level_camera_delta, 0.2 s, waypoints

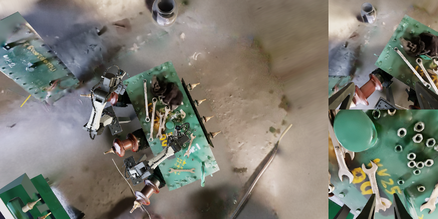R 10 1917 -146, -5 99 14, 98 8 -21, 27. L -333 1675 239, 29 86 42, 82 1 -57, 94. Camera 2001, -3 100 4, 100 3 0

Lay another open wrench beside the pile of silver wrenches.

R410509568515492489501 L500500500500499500500
